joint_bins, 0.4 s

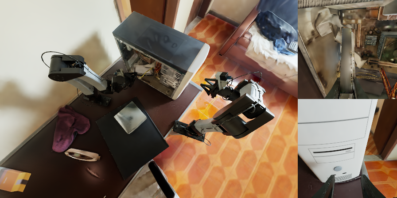R joints -29 90 59 -79 -73 -109, 270 -317 199, 38 88 -28, 92 -40 -2, 45. L joints -61 90 11 57 -40 -103, 249 128 89, 91 -31 -28, 26 -10 96, 21. Camera -116 -115 767, 30 12 -95, 33 -94 -2

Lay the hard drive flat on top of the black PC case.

118 72 101 119 160 129 255 138 87 123 96 163 158 0
